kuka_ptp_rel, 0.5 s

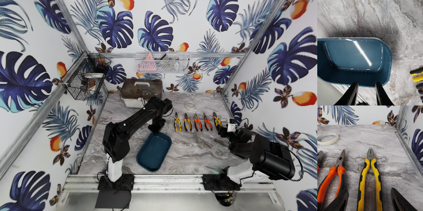R joints -31 93 18 48 -29 -14, 345 -419 60, 92 1 -40, 1 -100 -1, 64. L joints -40 113 106 -90 2 -100, 254 74 149, -12 5 -99, 85 -50 -13, 26. Camera -53 60 802, 62 0 -78, 0 -100 0

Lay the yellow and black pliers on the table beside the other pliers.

R: PTP_REL {A1 -0.06, A2 0.02, A3 0.08, A4 -0.09, A5 -0.06, A6 -0.03}
R: GRIP(64.3)
